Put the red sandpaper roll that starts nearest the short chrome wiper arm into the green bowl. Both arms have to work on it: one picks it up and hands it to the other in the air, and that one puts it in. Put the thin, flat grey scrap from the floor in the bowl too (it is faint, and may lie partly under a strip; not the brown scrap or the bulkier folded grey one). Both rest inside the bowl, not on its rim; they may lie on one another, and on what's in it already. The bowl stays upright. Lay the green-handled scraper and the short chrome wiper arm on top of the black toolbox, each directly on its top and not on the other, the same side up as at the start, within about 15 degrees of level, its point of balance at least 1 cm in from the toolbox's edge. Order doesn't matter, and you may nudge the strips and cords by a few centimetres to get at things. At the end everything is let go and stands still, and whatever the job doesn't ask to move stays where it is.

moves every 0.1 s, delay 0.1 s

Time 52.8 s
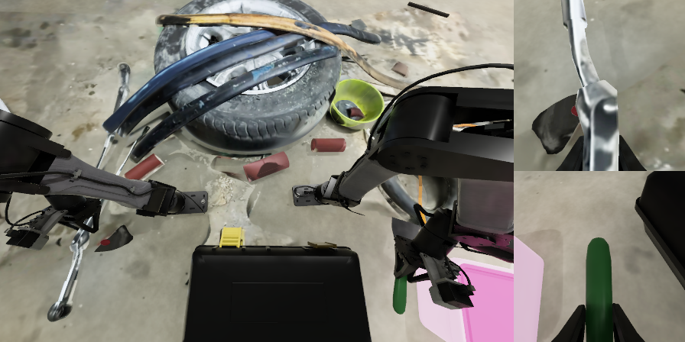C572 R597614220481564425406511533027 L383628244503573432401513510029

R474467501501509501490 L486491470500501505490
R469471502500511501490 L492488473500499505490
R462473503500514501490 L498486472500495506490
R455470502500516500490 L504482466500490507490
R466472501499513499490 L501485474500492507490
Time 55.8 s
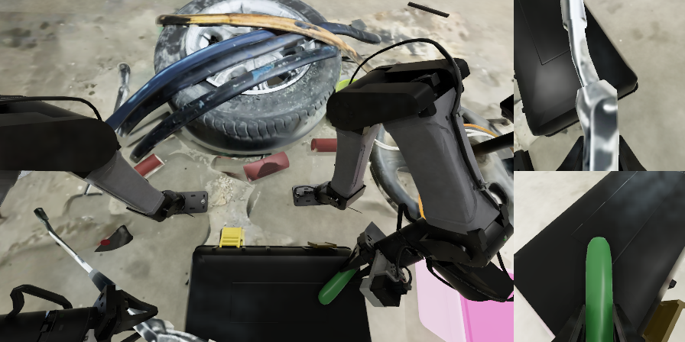C572 R555605224442562447438508578027 L455596207564574482459514410029

R499504501501501497490 L527500483496486505490
R499505501501501497490 L525501482496487505490
R499505501501501497490 L520508481494489505490
R499505501501501497490 L512513478492493505490
R499505501501501497490 L509516476491495505490
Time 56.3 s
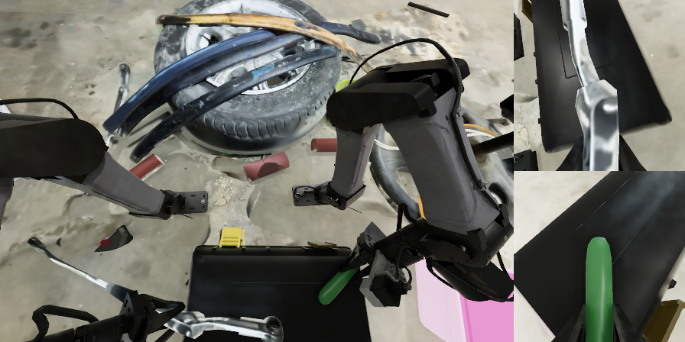C572 R555605224442562447438508578027 L467599209566575497477517404029

R499505501501501497490 L508518477491496504490
R499504501501501497490 L505516479492497504490
R499505501501501497490 L501515480492498504490
R499505501501501497490 L499514479492500504490
R499505501501501497490 L498515481493500504490
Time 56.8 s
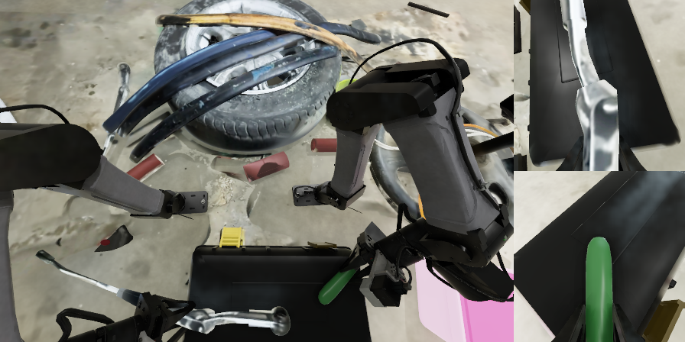C572 R555605224442562447438508578027 L469603208566575499480516403029

R499505501501501497490 L498515481493500504490
R499505501501501497490 L497515481493500504490
R499504501501501497490 L497515481492500504490
R499505501501501497490 L497512481492500504490
R499505501501501497490 L497509481492500504490
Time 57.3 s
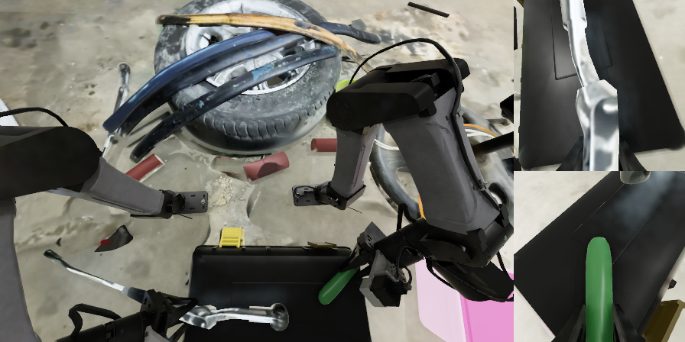C572 R555605224442562447438508578027 L470607208566575499480517403029

R499505501501501497490 L497506481492500503490
R499505501501501497490 L498506482493500503490
R499504501501501497490 L498505484494500503490
R499505501501501497490 L498503486494500503490
R499505501501501497490 L498503487495500503490
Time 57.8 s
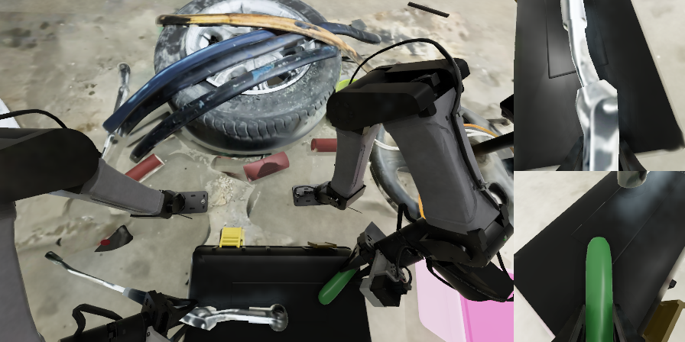C572 R555605224442562447438508578027 L469607207566575498480515403029

R499505501501501497490 L498503488495500503490
R499505501501501497490 L498503488496501502490
R499505501501501497490 L498503489496501502490
R499505501501501497490 L498503489496501502490
R499505501501501497520 L498503489496501502529
R499504501501501497520 L498503489496501502529
R499504501501501497518 L498503489496501502525
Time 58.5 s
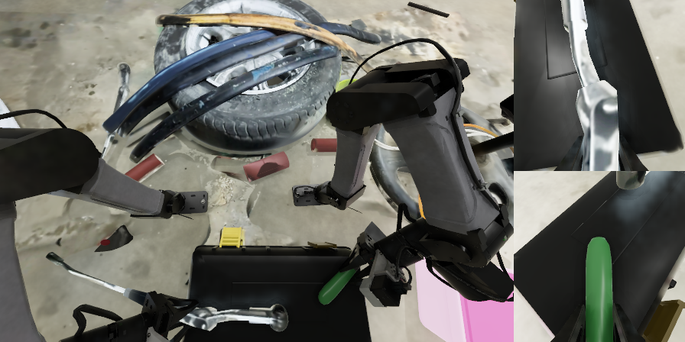C572 R555606223442562447438509578046 L470607205567575496481512403056

R500502501 L495505491497501504500
R501502501 L495505495499501504500
L495504497500501504500
R508487506 L490490504500501504500
R515472511 L484476510500501504500
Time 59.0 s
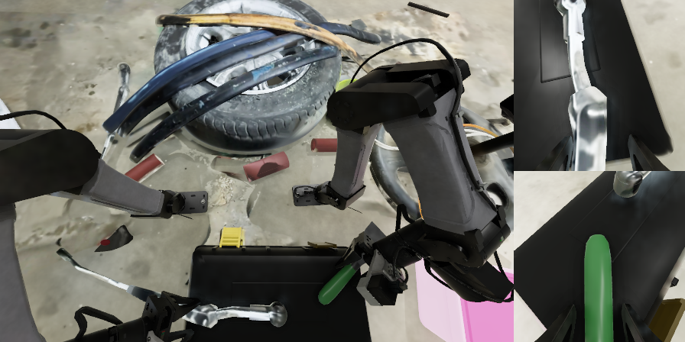C572 R556605224444564447439510578046 L469607204565576495480511403056

R525465517502494499500 L476468518501506505500
R529467521504490500500 L472462528503510504500
R523476526507489502500 L473463535504511503500
R523483528508487503496 L473469538507514504507
R526487527509484503500 L472477539509518505507
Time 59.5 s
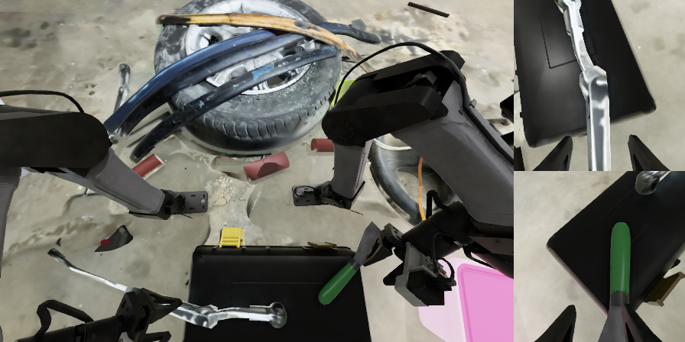C572 R569596229456567440427513568045 L460598208559580487467509406059

R518491521507488503500 L480484533508514503500
R519494521507486503500 L480488533509517503500
R523496523508483503500 L479492535510519504500
R519496519506486503500 L484494530509516503500
R519498521506485503500 L484497532510517503505
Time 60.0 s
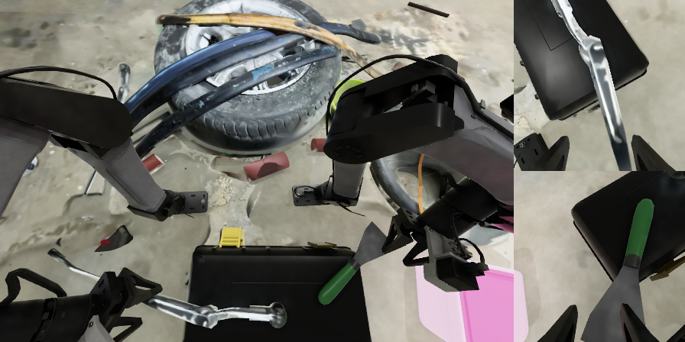C572 R582595237473572436413509548043 L449593216548585479445510417063

R521499525507483503500 L483501534511518503505
R517498521506485503500 L486502530510516502500
R518499524506485503500 L487503532510517502500
R518500528506484504500 L486505533511518502500
R516499525505485504500 L488505530510516501500
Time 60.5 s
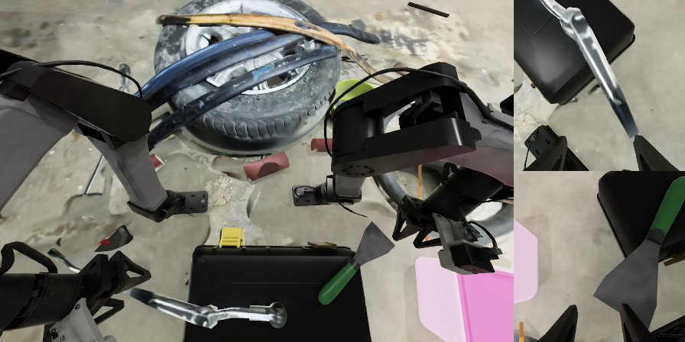C572 R592597247488576436404507526043 L440595223537590477427513433067

R515499528505485504500 L487506530510516502500
R514499531505484504500 L487507530510517502500
R513499530504485504500 L489507528509516502500
R511499532504485504500 L489508529510516502500
R511498534504485504500 L488509529510517501500
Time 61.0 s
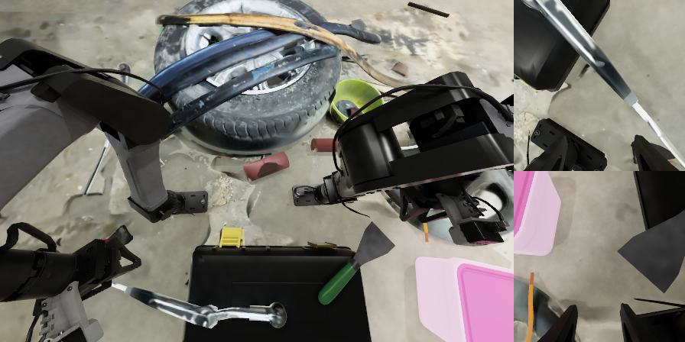C572 R599599259502579439400506504043 L432597229527594477414513451067

R510497533504486504500 L489509528510516501500
R508497535504486505500 L489510528510516501500
R507497537503485505500 L489510528510516501500
R507497536503485505500 L489509528510515500500
R506496537502485505500 L489508528510515500500
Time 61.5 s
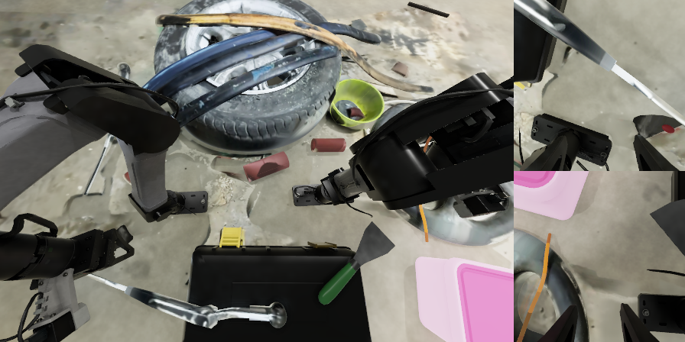C572 R604599273513582445402504483043 L425601235519596481405513470067

R506496539502485505500 L490508529511515500500
R506496540502485505500 L491509529511515499500
R505496541502485505500 L492509530512515498500
R505496541502485504500 L492508530512515498500
R505496542502484504500 L493507530511515498500
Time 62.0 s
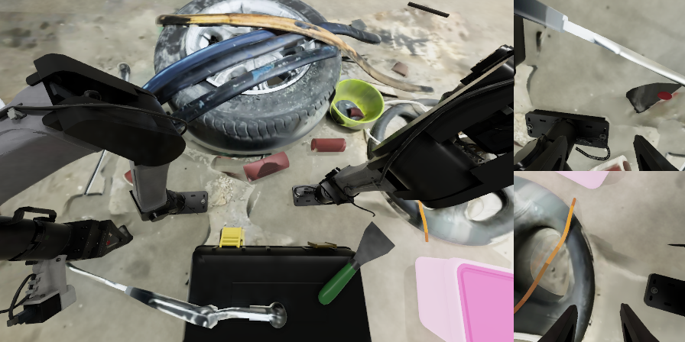C572 R608599289522585452407502463043 L417603243511599487401510491067

R506497544502484504500 L494506531511515497500
R507497546502483503500 L494505532511516497500
R507498547502482503500 L495505532512515497500
R506498548502481503500 L496503532511515497500
R506498548502481504500 L497503532511515497500
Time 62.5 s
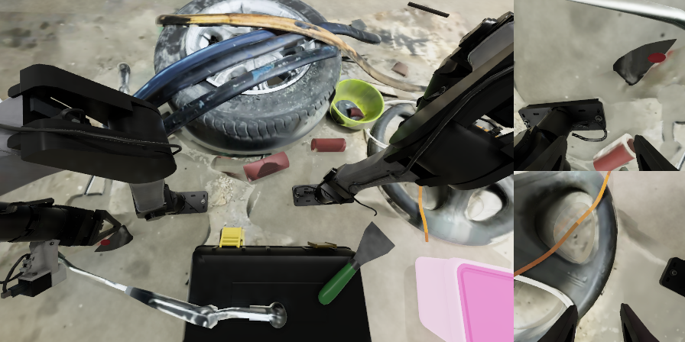C572 R610599306530587460417503444043 L410605253510599498402510514067

R506498549502480504500 L497502533511515497500
R504498535501485503500 L501500524508510497500
R503498535501485503500 L502499524508510497500
R503498539500484503500 L501498526508511498500
R504498548501481502500 L499498531510514498500
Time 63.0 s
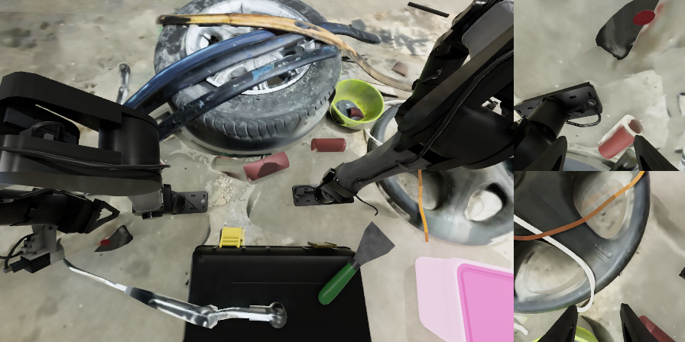C572 R612598321535588469428504430043 L407607262512599505406510531067

R502500538500485502500 L501497524508510498500
R502500537501485502500 L500497524508510499500
R503499540501484502500 L499496526508511499500
R504499549501481502500 L498496531510514499500
R502501539500484502500 L499495524508510499500
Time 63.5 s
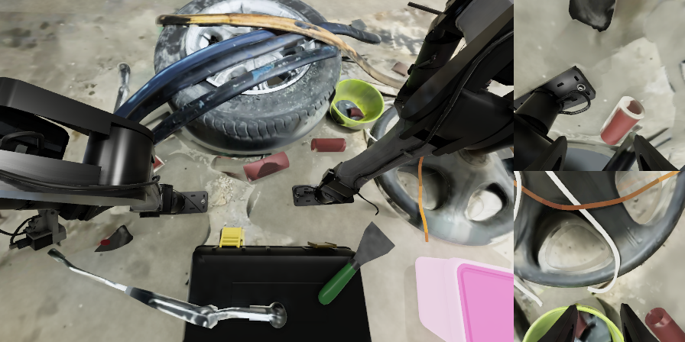C572 R614598337540589479444505417043 L406608272516598514413508548067

R501501539500483502500 L498496525508511500500
R501501541500483502500 L498497527508512500500
R502500550502480502500 L498499532510515500500
R501502540501484502500 L499498525508510500500
R500502540501484502500 L499504525508510500500
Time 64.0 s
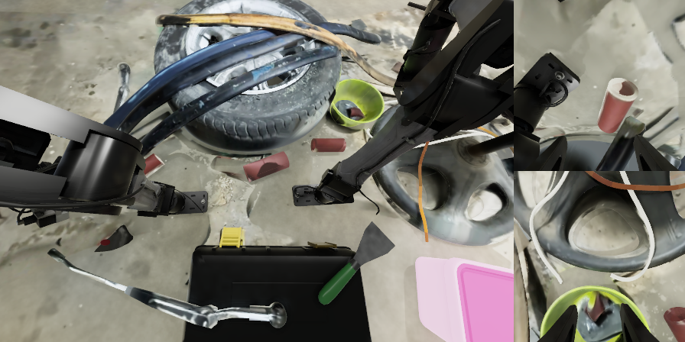C572 R616598350542590487458507410043 L404609280519596519421503561067

R501502543501482501500 L500510527508511499500
R501502552502480501500 L500518531509514498500
R499503540501484501500 L504515523508510498500
R499503541501483501500 L505519515506506498500
R499503544501482501500 L506523509504503499500
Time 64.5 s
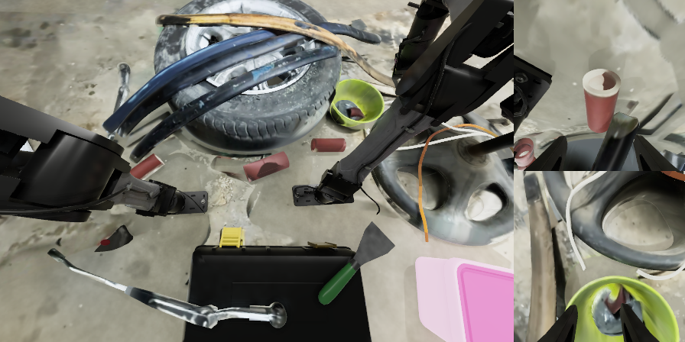C572 R617598364543590497475509404043 L402616288521595525429497570067

R500503552502479500500 L507530507502502498500
R498506555502478500500 L507522506502502498500
R497507555502477500500 L504510505
R498506554503478500500 L504502505
R497507555503477500500 L507500504
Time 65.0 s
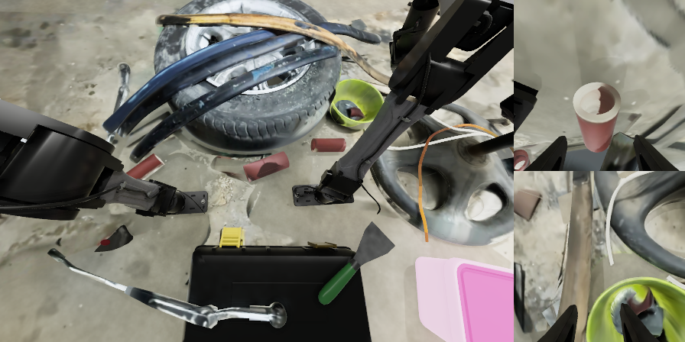C572 R618599382542590509497512401043 L401622289520594526430496571067

R496508556503476500500 L509499503
R495509553503477500500 L511499503500501497500
R493512553503476500500 L510499502
R491514553504475500500 L509499501
R491513549504477500500 L506498499
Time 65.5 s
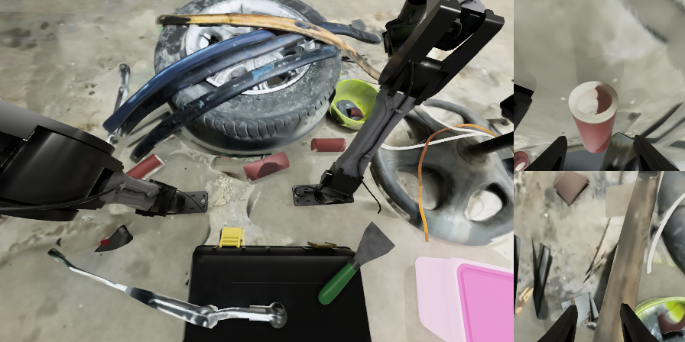C572 R618602397539590521519515403043 L402623290522594526431496572067

R487518548504476500500 L505497499
R485522549504475501500 L504497499
R484522545503477501500 L503498499
R481529541502478501500 L502499499
R477533533501480502500
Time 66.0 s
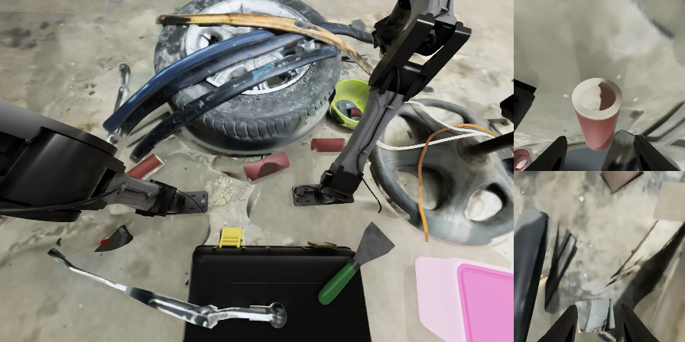C572 R615610411531590532542517411043 L404622290523594526431497572067

R476533528501481502500
R478532525501483502500
R481532520500486502500
R483530517499489502500
R484528514499491502500
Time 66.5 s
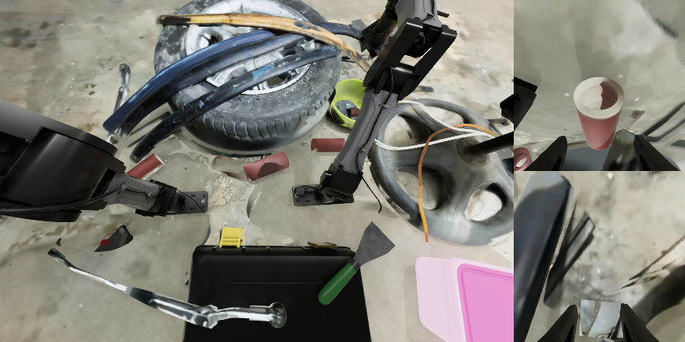C572 R610618415524591534554517417043 L404622290523594526430497572067

R484525512499492502500
R485522511500492502500
R486522511500493502500
R487521510500493502500
R487519511500493502500
